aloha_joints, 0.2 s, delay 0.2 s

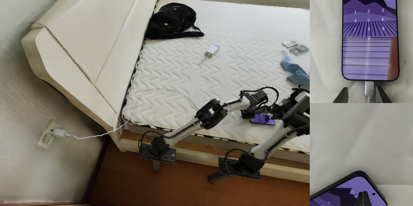R joints -35 123 93 -58 0 -6, 341 -461 22, 3 -2 -100, -48 -88 0, 0. L joints -56 155 142 -48 9 29, 329 -310 21, 14 -49 -86, -99 -8 -11, 34. Camera -226 197 873, 54 10 -84, 18 -98 0
[-0.973, 2.699, 2.473, -0.836, 0.160, 0.501, 0.36, -0.606, 2.147, 1.616, -1.004, -0.007, -0.112, 0.00]

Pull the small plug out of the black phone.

[-0.983, 2.712, 2.479, -0.854, 0.147, 0.486, 0.37, -0.611, 2.154, 1.586, -0.980, -0.008, -0.128, 0.00]
